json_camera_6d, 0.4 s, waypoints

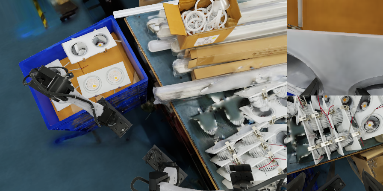R 355 299 684, 49 9 87, 18 96 -20, 91. L -519 -64 1184, -19 1 98, 51 86 9, 47. Camera 1056, 0 -20 -98
{"right": {"position": [0.355, 0.299, 0.684], "rotation": [0.854, -0.248, -0.457, 0.176, 0.965, -0.195], "gripper": 0.091}, "left": {"position": [-0.519, -0.064, 1.184], "rotation": [0.841, -0.514, 0.169, 0.507, 0.858, 0.086], "gripper": 0.047}}

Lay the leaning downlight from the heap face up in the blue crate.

{"right": {"position": [0.355, 0.299, 0.684], "rotation": [0.860, -0.244, -0.449, 0.173, 0.966, -0.194], "gripper": 0.092}, "left": {"position": [-0.518, -0.057, 1.187], "rotation": [0.837, -0.513, 0.190, 0.509, 0.858, 0.073], "gripper": 0.078}}
